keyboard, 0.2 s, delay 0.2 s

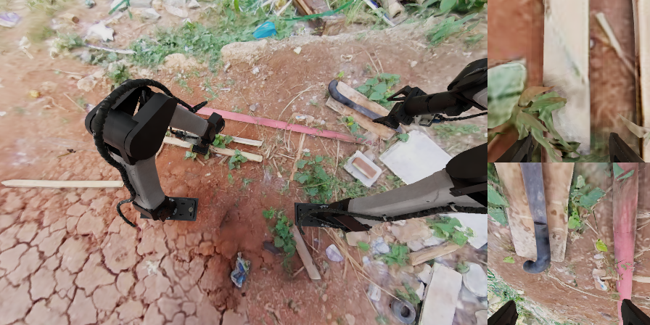R 533 462 312, -7 89 45, -44 38 -81, 85. L -226 659 245, -46 88 14, 21 -5 98, 62. Camera 683, 0 97 23, 100 0 0

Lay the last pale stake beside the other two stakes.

L> a14 r40 w3 q1
